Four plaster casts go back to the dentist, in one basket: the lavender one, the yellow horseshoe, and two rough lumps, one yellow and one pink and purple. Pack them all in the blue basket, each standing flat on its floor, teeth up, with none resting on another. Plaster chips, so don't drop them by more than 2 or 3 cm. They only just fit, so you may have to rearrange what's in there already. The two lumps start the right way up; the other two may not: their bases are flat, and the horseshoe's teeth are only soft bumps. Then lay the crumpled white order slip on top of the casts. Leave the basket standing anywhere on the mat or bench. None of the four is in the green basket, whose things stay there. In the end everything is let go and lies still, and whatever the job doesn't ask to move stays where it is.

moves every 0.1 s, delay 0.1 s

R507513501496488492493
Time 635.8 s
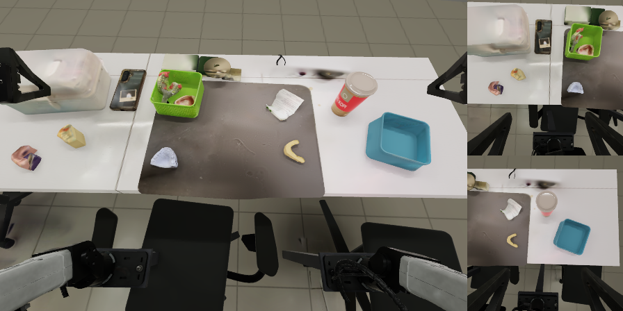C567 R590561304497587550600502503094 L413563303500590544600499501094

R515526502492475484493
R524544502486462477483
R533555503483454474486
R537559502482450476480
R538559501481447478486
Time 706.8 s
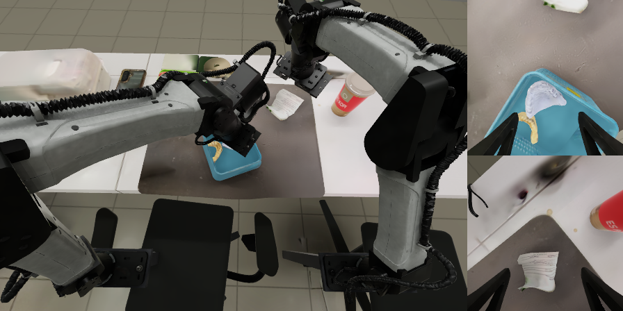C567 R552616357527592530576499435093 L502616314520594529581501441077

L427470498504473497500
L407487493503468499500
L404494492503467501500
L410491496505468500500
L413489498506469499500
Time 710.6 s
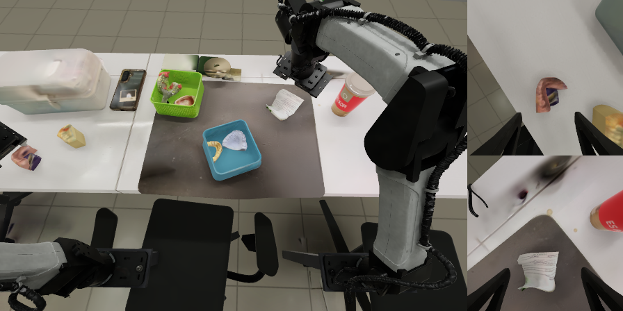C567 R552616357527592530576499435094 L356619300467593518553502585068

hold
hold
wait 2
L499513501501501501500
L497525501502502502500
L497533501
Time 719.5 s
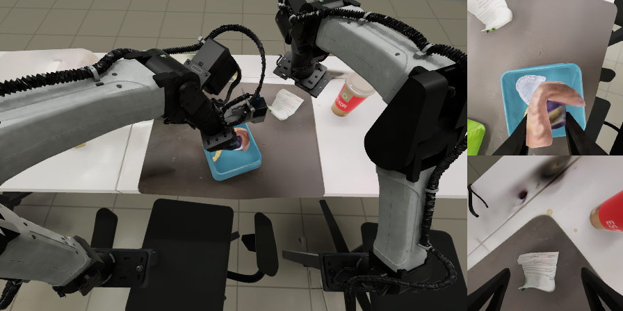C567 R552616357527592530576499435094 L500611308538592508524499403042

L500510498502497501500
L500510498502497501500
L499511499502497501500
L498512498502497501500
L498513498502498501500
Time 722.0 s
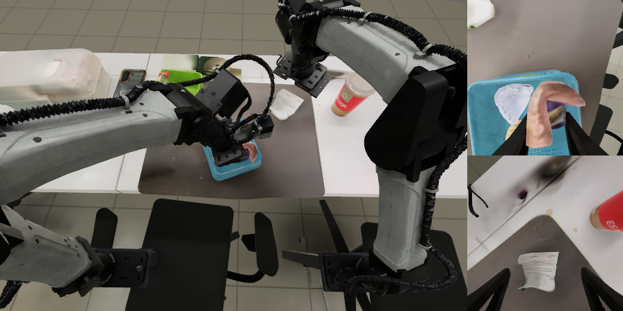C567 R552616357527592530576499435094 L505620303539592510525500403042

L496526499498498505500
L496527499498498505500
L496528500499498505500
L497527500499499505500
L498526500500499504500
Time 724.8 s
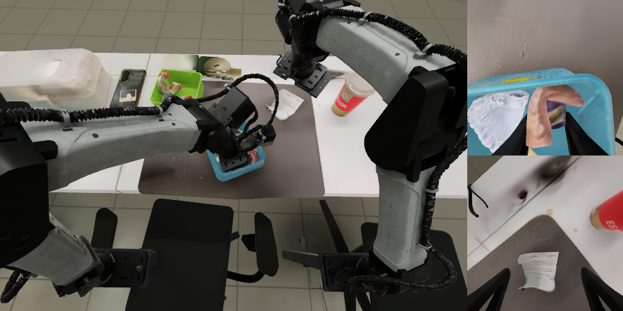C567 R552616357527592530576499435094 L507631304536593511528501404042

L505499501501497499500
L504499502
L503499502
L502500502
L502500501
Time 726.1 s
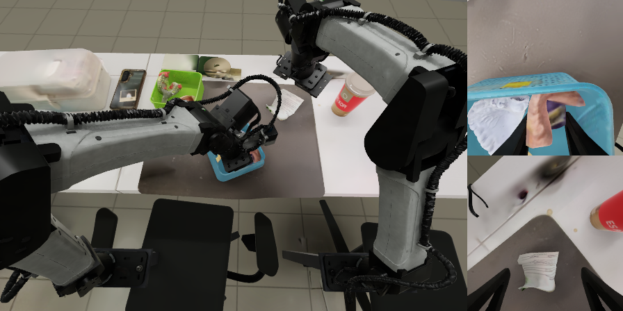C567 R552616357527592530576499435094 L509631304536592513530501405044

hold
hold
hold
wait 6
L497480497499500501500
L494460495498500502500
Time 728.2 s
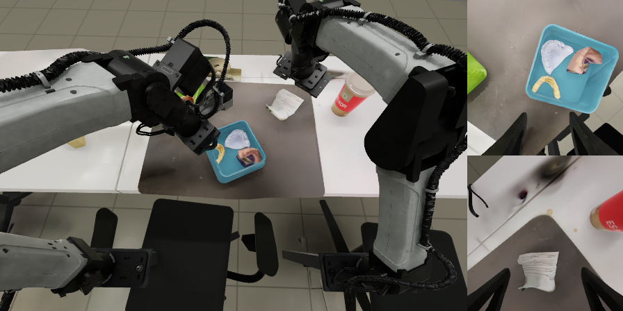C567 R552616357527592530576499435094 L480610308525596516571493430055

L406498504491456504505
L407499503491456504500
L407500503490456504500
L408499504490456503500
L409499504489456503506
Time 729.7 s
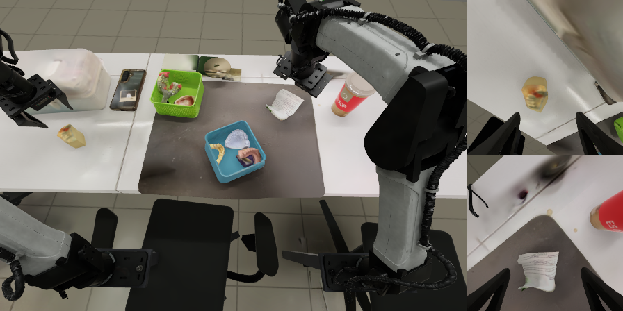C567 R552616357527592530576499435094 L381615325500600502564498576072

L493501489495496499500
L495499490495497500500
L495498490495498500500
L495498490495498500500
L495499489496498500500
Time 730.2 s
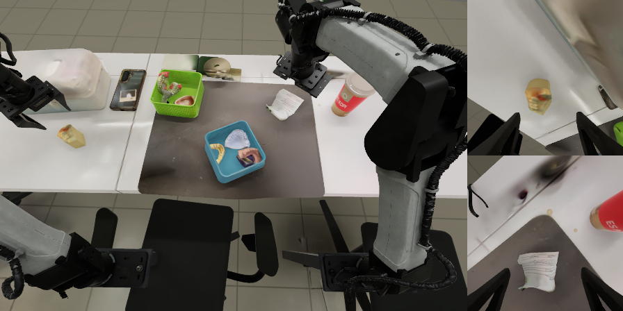C567 R552616357527592530576499435094 L380615325501600501562499578072

L495499490496498500500
L496500492497499500500
L498500496
hold
hold
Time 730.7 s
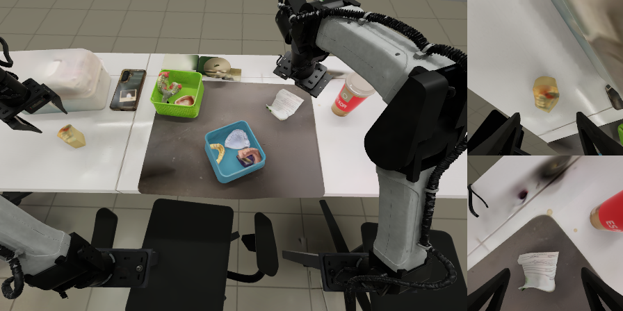C567 R552616357527592530576499435094 L378615322501600497561502579072

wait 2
L501510501503500501500
L502520501506500502500
L503532499504500501500
L502533500503500501500
L498521508506500503500
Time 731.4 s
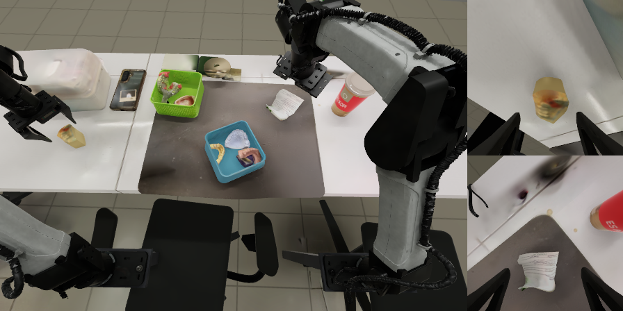C567 R552616357527592530576499435094 L380624319503600493561504579072

L497520509506500503500
L499515505504500501500
L501510502
L501507501501500500495
L502507500501500500495
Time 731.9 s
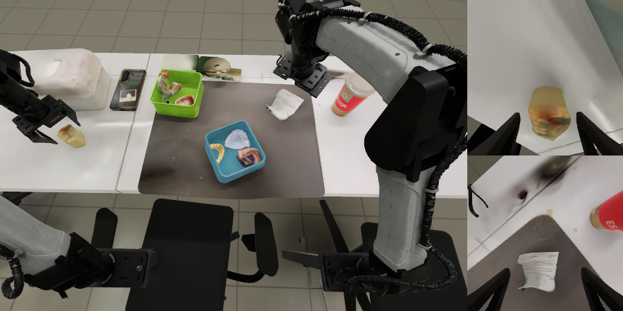C567 R552616357527592530576499435094 L379628320501600496561502579070

L502506500501500500491
L502506500501500500491
L502506500501500500491
L502506500501500500491
L502505500501500500491
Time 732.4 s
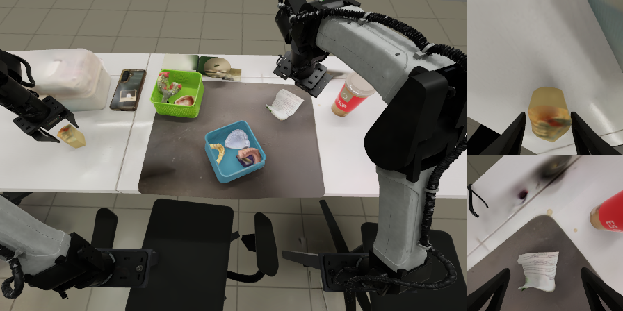C567 R552616357527592530576499435094 L379628320501600496561502579056

L501502501501500500491
L501500502501500500491
L501499502501500500491
L501499502501500500495
L501499502501500500495
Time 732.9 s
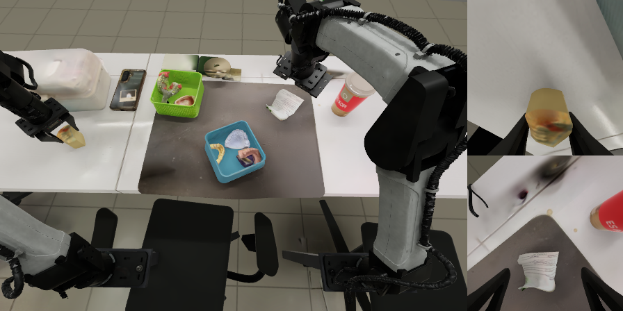C567 R552616357527592530576499435094 L379630320501600496561502579048

L501499501501500500495
L501499501501500500506
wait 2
L502482499
L503464498
L515459497501506500500
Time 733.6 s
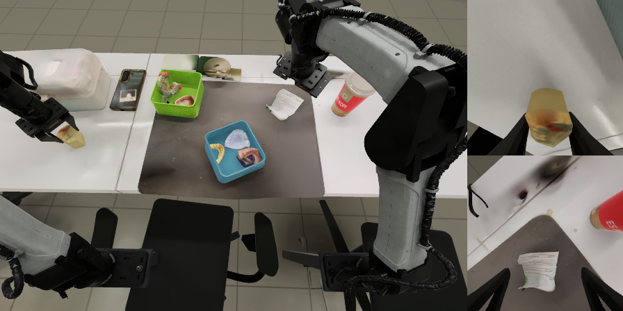C567 R552616357527592530576499435094 L380629320501600496560503580048

L528455496502511500500
L552458494503520501500
L572464492503527501500
L586472484500531500500
L586476481498532499500
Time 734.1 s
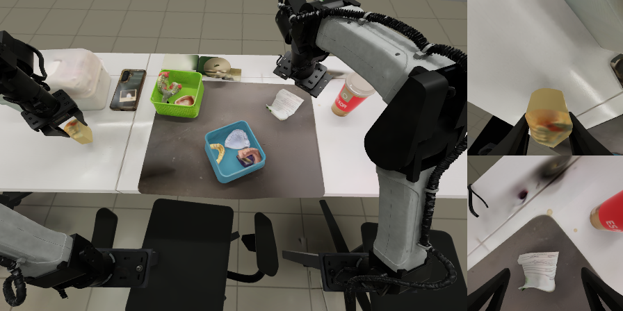C567 R552616357527592530576499435094 L395620319500600499573501568048

L582476480498531499500
L580476479498530500500
L581473481499530500500
L581471483500530500500
L579475482499530500500
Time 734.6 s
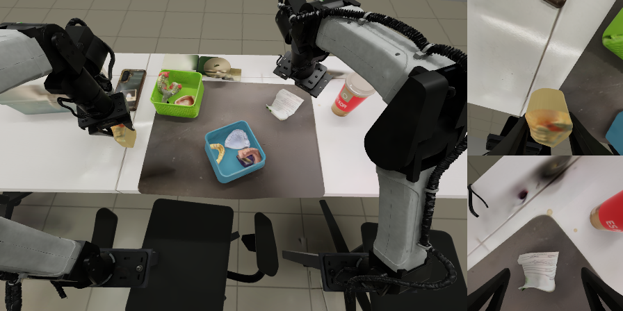C567 R552616357527592530576499435094 L431615315499600498595502532048

L577477483498529500500
L577475486499529500500
L577476486498530501500
L577481484496530502500
L575484481495530503500
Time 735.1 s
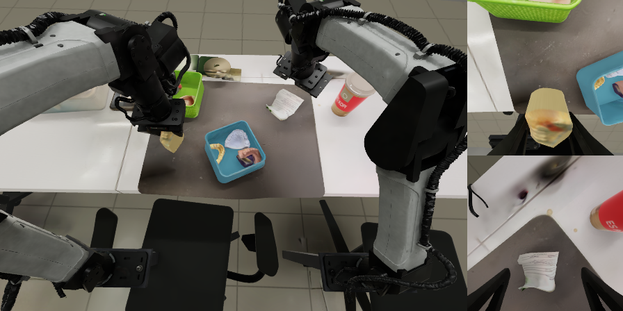C567 R552616357527592530576499435094 L465608310499600500600501491048

L573484480495531503500
L571483480495532504500
L564485483496529503500
L555487485496525503500
L535493488497518503500
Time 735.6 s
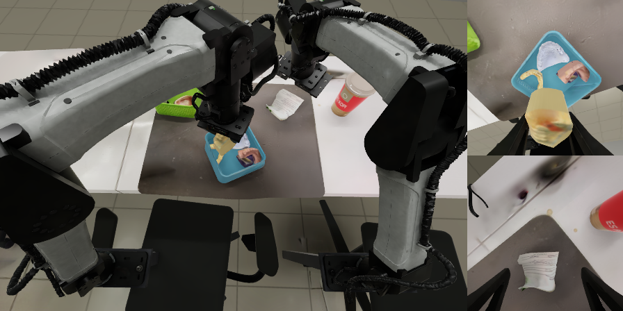C567 R552616357527592530576499435094 L499604306500600501589501455048

L522497492497512503500
L506499493497508503500
L500498494497506503500
L497497494497505503500
L498497494498505502500
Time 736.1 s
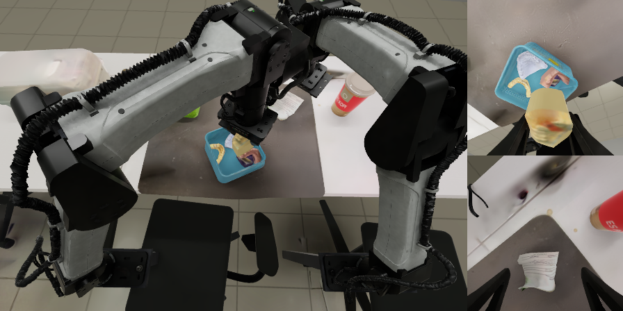C567 R552616357527592530576499435094 L507604305499600501585501447048

L499497495498504502500
L499497495498504502500
L500497496498504502500
L500499496499503501500
L499500497
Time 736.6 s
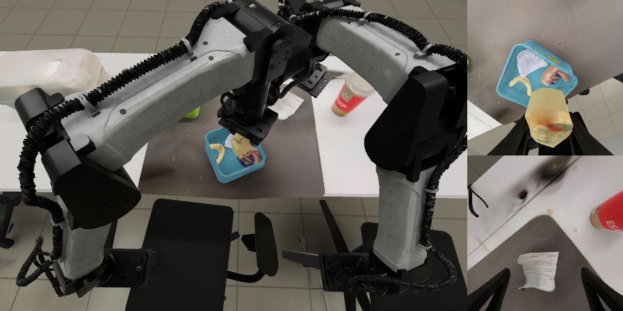C567 R552616357527592530576499435094 L507603305498600500583502444048

L499501498
hold
hold
hold
L500504501501499499500
L501506502502500497500
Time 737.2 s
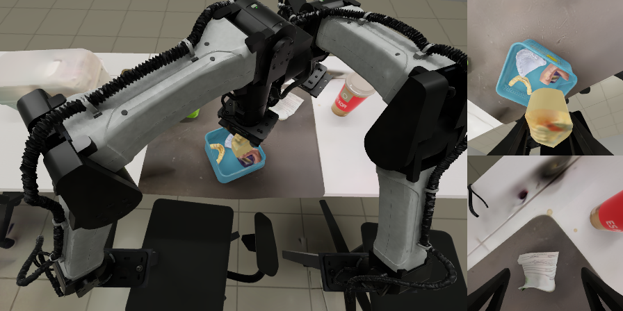C567 R552616357527592530576499435094 L507603304497600499582502443048

L502504503503500496500
L504497505505500493500
L505490507507499491500
L504487506508499491500
L503485506508499491500
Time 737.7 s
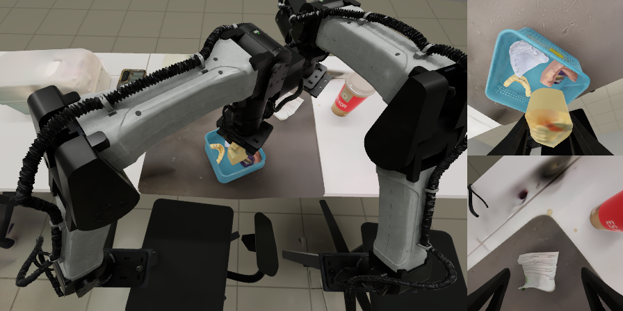C567 R552616357527592530576499435094 L504610302493600496582503443048

L503485506508499491500
L503486506508499491500
L502487506507499491500
L502487506507499491500
L503487507507499491500
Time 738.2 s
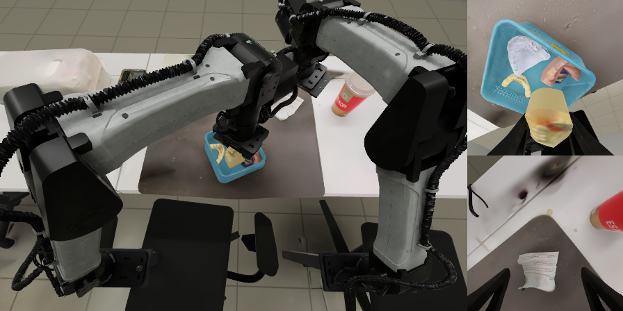C567 R552616357527592530576499435094 L503612301494600497582503443048

L503487507508499491500
L503488507508499491500
L502487507508499491500
L503487507508499491500
L503487507508499491500
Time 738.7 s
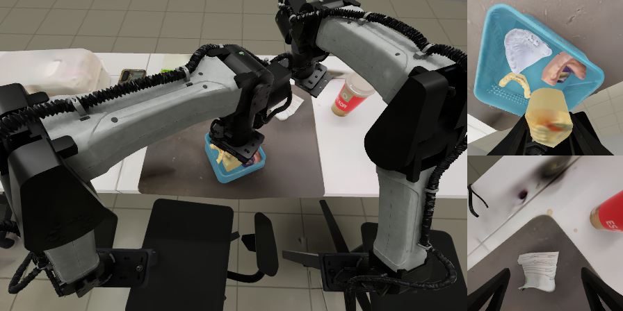C567 R552616357527592530576499435094 L501615299496600498582502443048

L503487508507499491500
L503488508507499491500
L503489508507499491500
L503488507507500491500
L504488508508500491500
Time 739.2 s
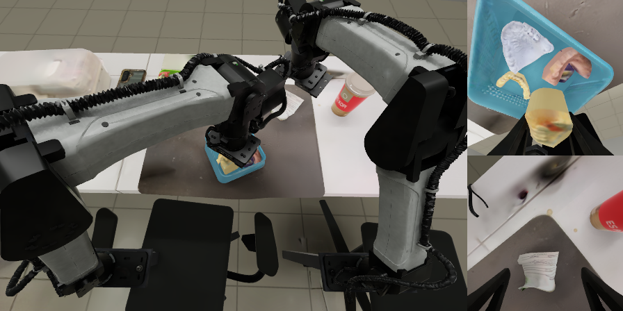C567 R552616357527592530576499435094 L500617298497600499582502443048

L504488509508499490500
L503488508508499491500
L502488507507499492500
L502487507507499492500
L502486507507499492500
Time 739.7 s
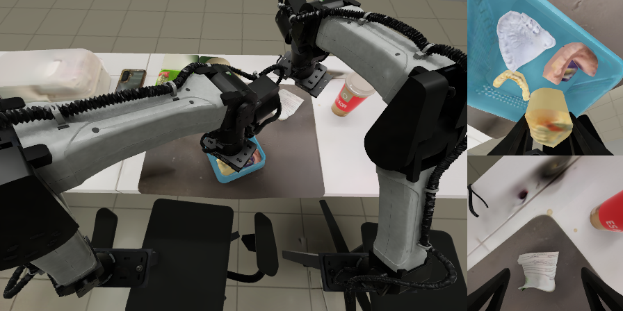C567 R552616357527592530576499435094 L498619297499600501581501442048

L502485507506499493500
L503484508506499493500
L504484509505499494500
L504485509505499494500
L504484509506498494500
L504486509505498494500
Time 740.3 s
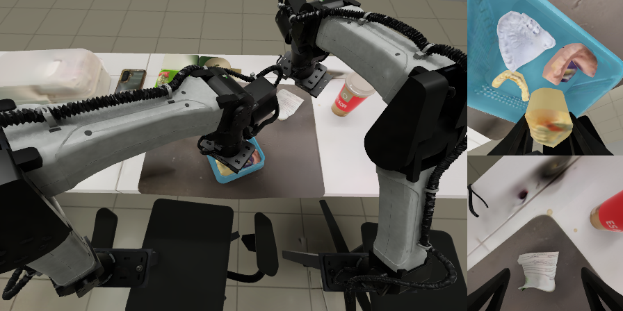C567 R552616357527592530576499435094 L498619297500600502581501442048

L502489507504498495500
L501496505502499497500
L500502502
L500504500
L500503500
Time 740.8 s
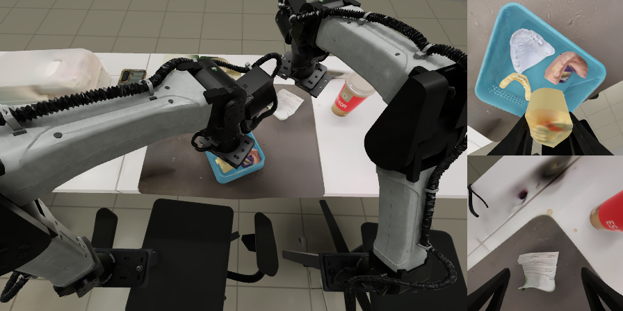C567 R552616357527592530576499435094 L498615298505600506582499443048

L501502500
L500502500
L500502500
L500502500
L500502499
L500502499
L500502499
hold
L500502499
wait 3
L499504499499500502500
L498507499498500503500
L497509498497500504500
L496512498496500504500
L495514498496501505500
L496512498496501505500
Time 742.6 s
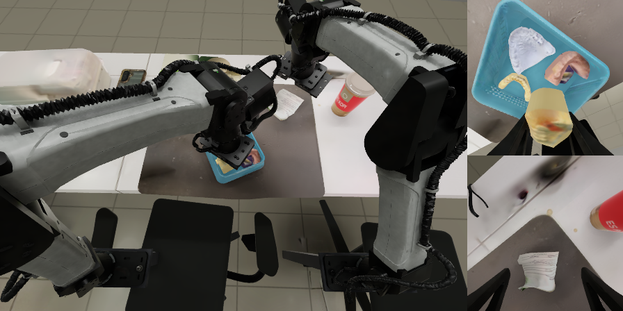C567 R552616357527592530576499435094 L498617298504600505582499443048

L496512498496500504500
L496513499496500504500
L496512499496500504500
L497513500497500504500
L497514500497500504500
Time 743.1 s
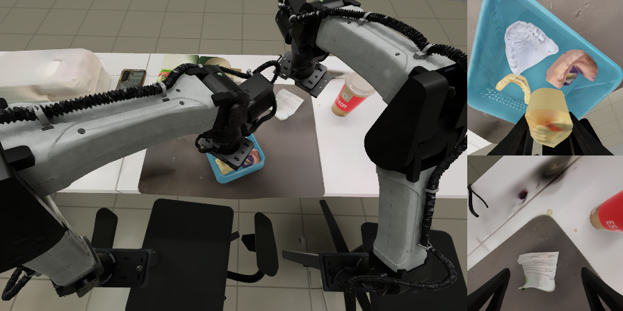C567 R552616357527592530576499435094 L498620298502600503582500443048

L498514500497500503500
L499514500497500503500
L499515501497500503500
L499515500497500503500
L499515500497500503500
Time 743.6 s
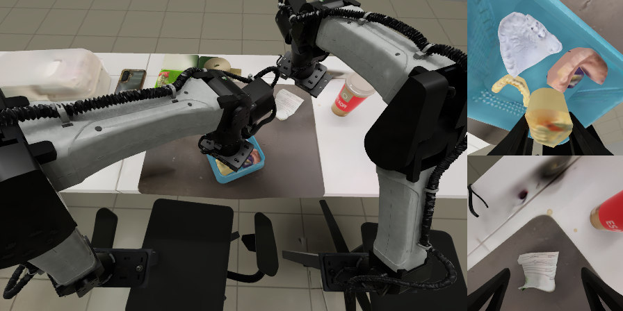C567 R552616357527592530576499435094 L497623298499600501582501443048

L499514500497500503500
L499512500498500503500
L499510501
L499507500
L499506500
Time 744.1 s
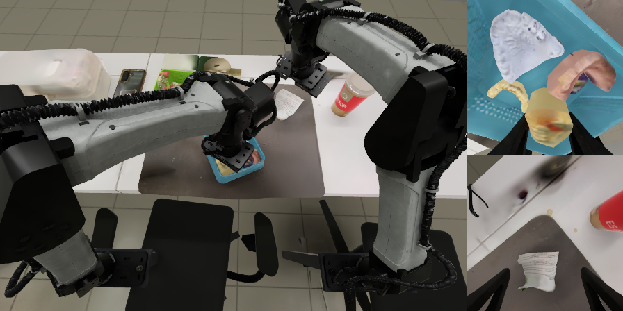C567 R552616357527592530576499435094 L498625299499600501582501443048

L499506500
L499506500
L499505500
L499502501
hold
L500498501
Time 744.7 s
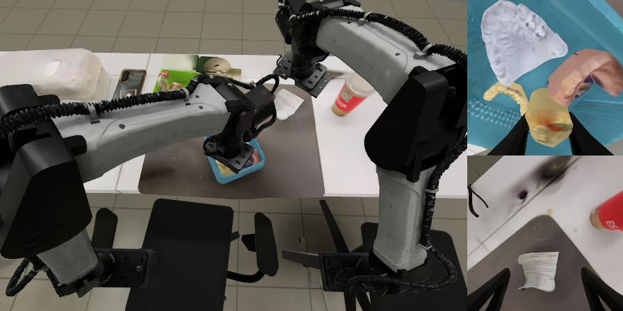C567 R552616357527592530576499435094 L498627299497600499582502443048

L500498501
L500498501
hold
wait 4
L499500499499500500514
L499500499499500500507
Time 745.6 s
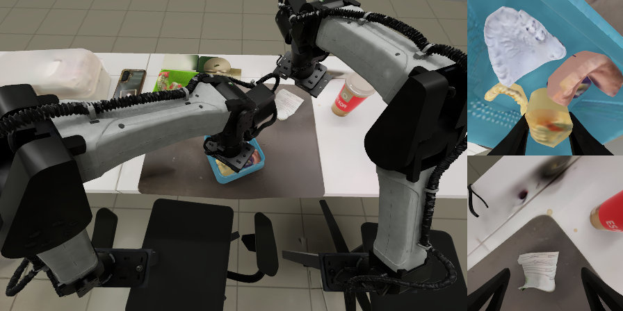C567 R552616357527592530576499435094 L498627299498600500582502443050

hold
L499501499
hold
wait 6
R491507498501498500500 L497481496499500501500
R482514497501496500500 L493460493498500502500
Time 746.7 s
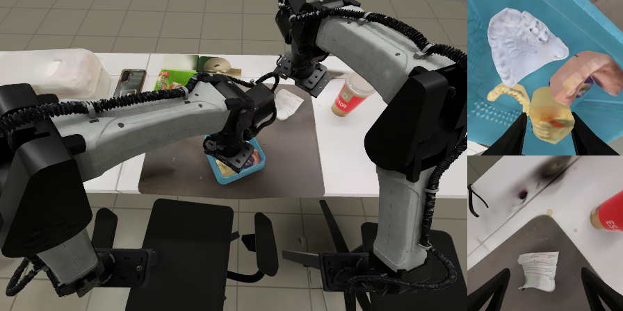C567 R552616357527592530576499435094 L497626299497600499582502443055

R477514495501495500500 L495446496500500500500
R473506497502494501500 L496440498501499498500
R482500500503496501500 L478453498502493498500
R492500501 L460463499503486497500
L437476500503479497500
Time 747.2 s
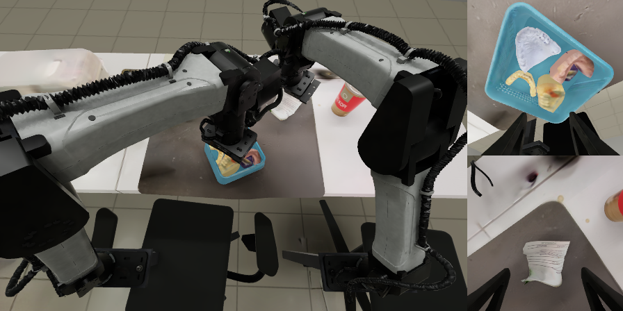C567 R544620355525592531580498440094 L496613300497600499583502444055

L424486501503475497500
R499498501 L420493502504473497500
R500498501 L423496504505473497500
R500497501 L426497505506473497500
R500496501 L427497506507474497500
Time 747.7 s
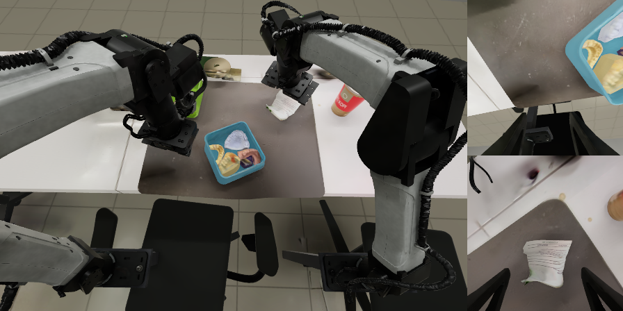C567 R544621355525592531580498440094 L460610300496600495597503477055

R499495501 L431499505506475498500
R500495501 L435501504505477499500
R500495500 L453502503505484499500
R501496500 L468501502505489499500
L486498502506496499500
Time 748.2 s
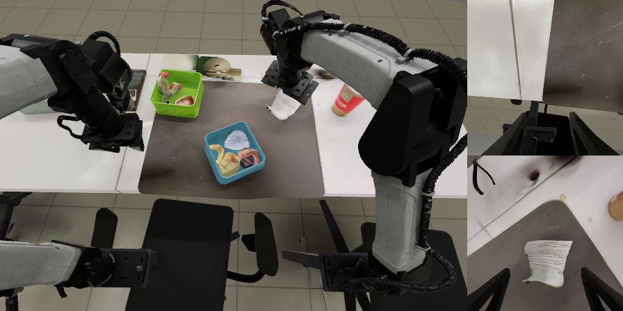C567 R544620355525591532580500440094 L434613301498600492599503510055

L496496503506499499500
L500495502506500499500
L500495501506501500500
L500495501506501500500
L500495501506500499500
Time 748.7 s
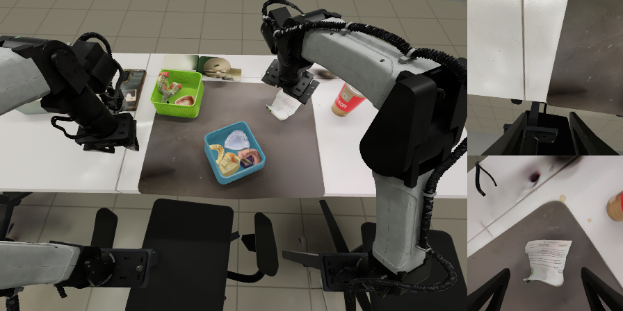C567 R544620355524591532580500440094 L433613301498600493599503511055

L500496502505500500500
L501498502503500500500
hold
hold
hold
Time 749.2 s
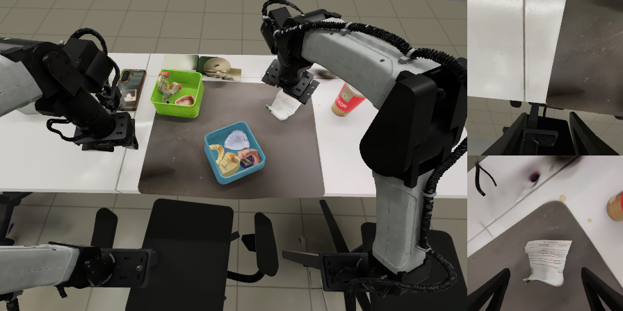C567 R544620355524591532580500440094 L433611301499600498599502511055

hold
hold
R503509507502498500500
R507517513504497501500
R509526511502497501500
R510528510501499501500
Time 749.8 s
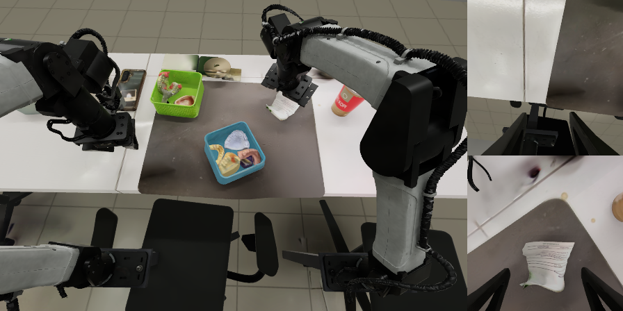C567 R544624355525591532581499441094 L433611301499600498599502511055

R507524510
R502525508
R500526506499499501500
R500526505
R500523504
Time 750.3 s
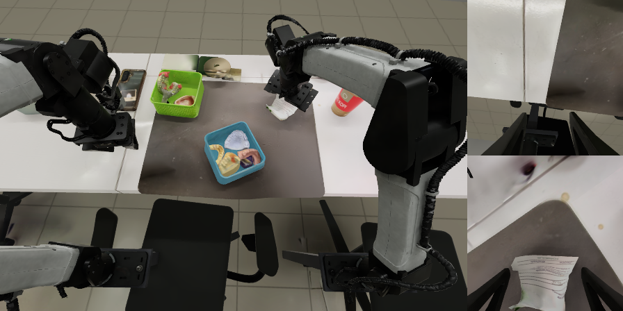C567 R547630357524591535581501441094 L433611301499600498599502511055

R501524502497500500500
R502524499496500499500
R502524498495500499500
R502525498495500499500
R502525498495500499500
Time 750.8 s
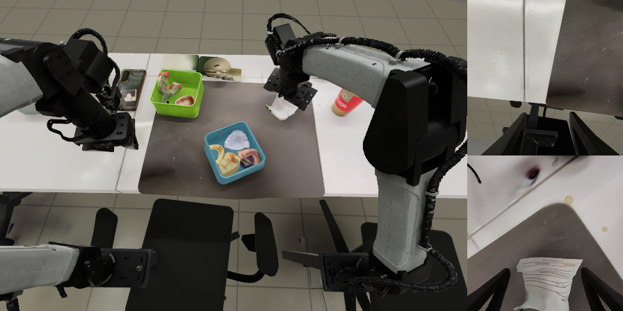C567 R546630358523590536581502442094 L433611301499600498599502511055

R502521499496500499500
R501512500
R501504500
R501504499
R501504499
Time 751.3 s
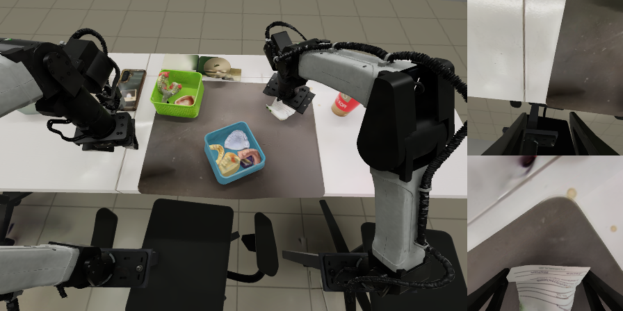C567 R547634358524591534581500441094 L433611301499600498599502511055

R500504499
R500504498
R500504498
R500504498
R500504498
R500503498498500500495
R500501498498500500495
R500501497498500500495
R501501496498500500495
R501501496498500500495
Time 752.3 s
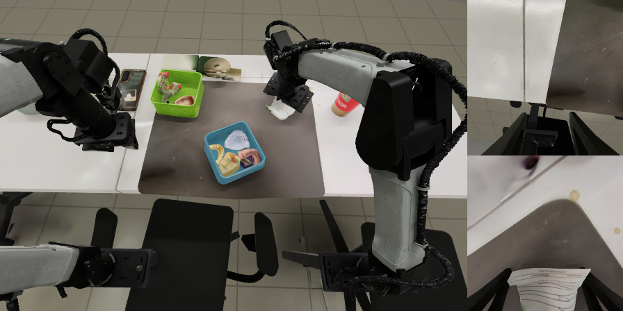C567 R547635359524591535581501441087 L433611301499600498599502511055

R501501496498500500495
R501501495498500500495
R501501495498500500495
R501501495498500500495
R501501495498500500495
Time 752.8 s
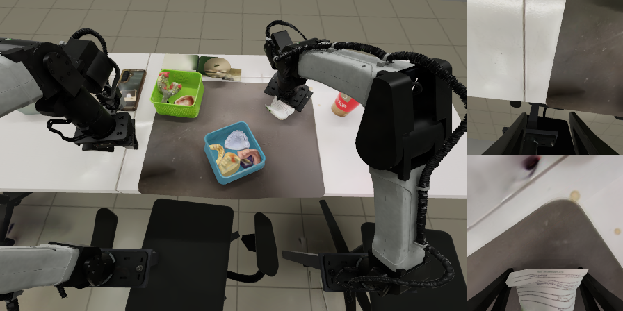C567 R547635359524591535581501442082 L433611301499600498599502511055

R501501495498500500508
R501501495
R501501495
R501483493498499500500
R500466492497498500500
R494458488495490500500
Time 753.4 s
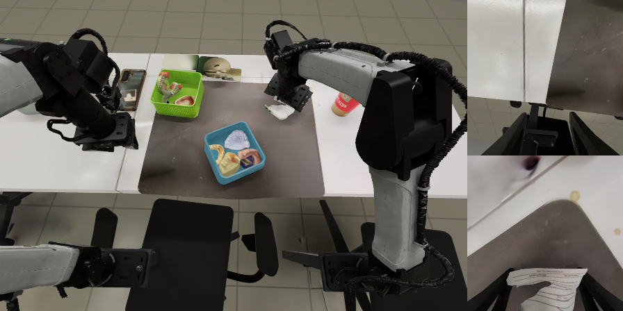C567 R547634359524591534581500442082 L433611301499600498599502511055

R486451487495482500500
R474452475493467501500
R465448464491455502500
R457438458492447505500
R450433455494443506500
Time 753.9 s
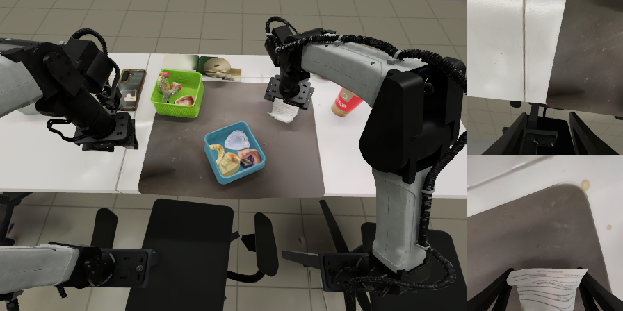C567 R542628349515596524596492474082 L433611301499600498599502511055

R448436455496442507500
R450442454497442507500
R452451453498442508500
R453455453500442509500
R452460454503442510500
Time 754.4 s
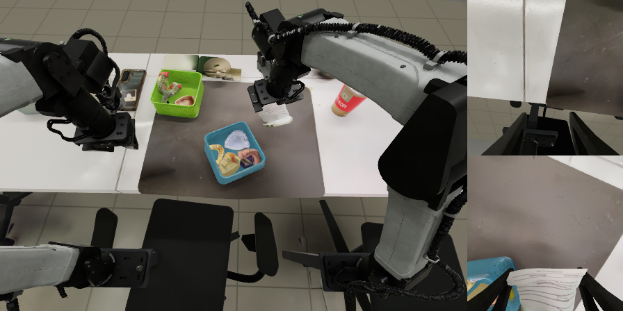C567 R525616337495598518593498536082 L433611301499600498599502511055

R450461455506441512500
R449466455508441514500
R448469457509442516500
R448473458510443518500
R446475461512443520500
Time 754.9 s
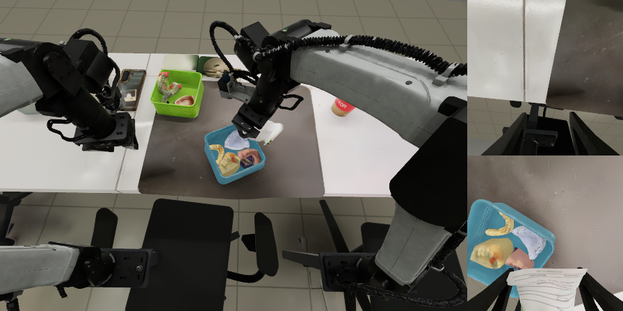C567 R511615319479598503549508587082 L433611301499600498599502511055

R449479462512448521500
R451480463511452521500
R461479472509465518500
R469477480508476515500
R478476489506486512500
